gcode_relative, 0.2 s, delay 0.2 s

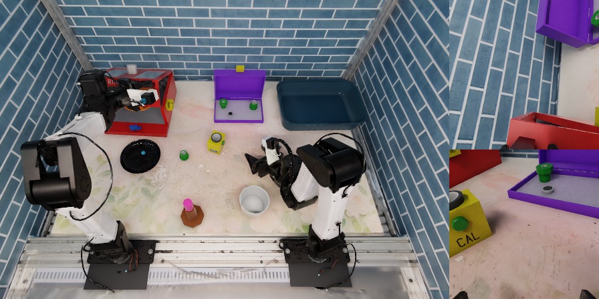R 341 -136 47, 79 56 -24, 55 -83 -12, 74. L 496 238 227, 72 -64 -26, -43 -13 -89, 26. Camera -118 -8 833, 51 -1 -86, -1 -100 1

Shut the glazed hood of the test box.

T1 G91 G1 X-2.5 Y-14.0 Z-0.7 A-0.1 B1.0 C-4.3 S72.5
T2 G91 G1 X-5.3 Y0.2 Z-19.0 A1.0 B-1.9 C-0.7 S19.1
